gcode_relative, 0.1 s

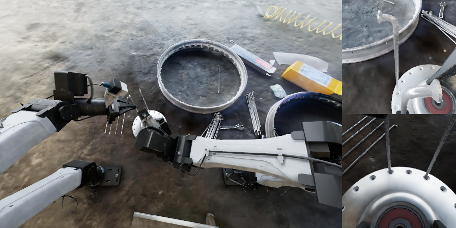R 190 92 84, 66 47 -59, 58 -81 0, 61. L 242 148 151, 27 -81 -51, -94 -34 4, 2. Camera 26 2 565, 41 0 -91, -1 -100 0

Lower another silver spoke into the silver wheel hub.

T1 G91 G1 X0.0 Y0.0 Z0.0 A0.0 B0.0 C0.0 S50.8
T2 G91 G1 X0.0 Y0.0 Z0.0 A0.0 B0.0 C0.0 S0.2
